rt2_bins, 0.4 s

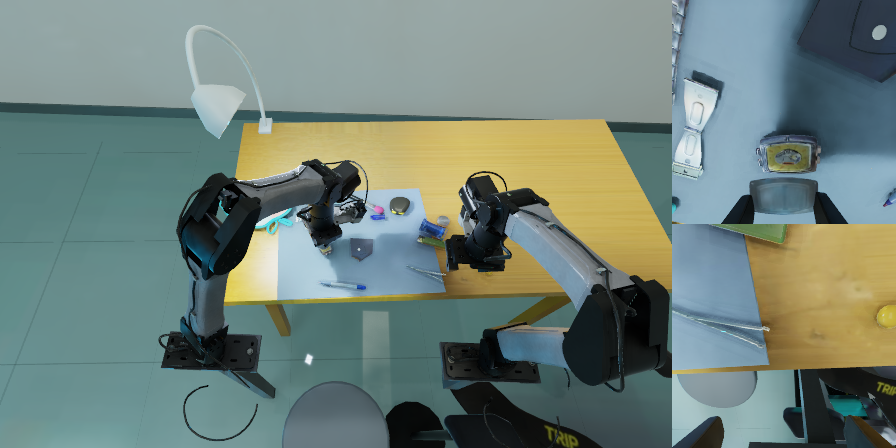R 189 -254 104, -1 1 -100, 1 -100 -1, 69. L 275 79 48, -2 2 -100, -88 -47 0, 37. Camera -160 31 873, 50 1 -86, 4 -100 1

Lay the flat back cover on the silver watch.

0 128 128 128 128 128 128 61 126 127 119 128 128 128 162
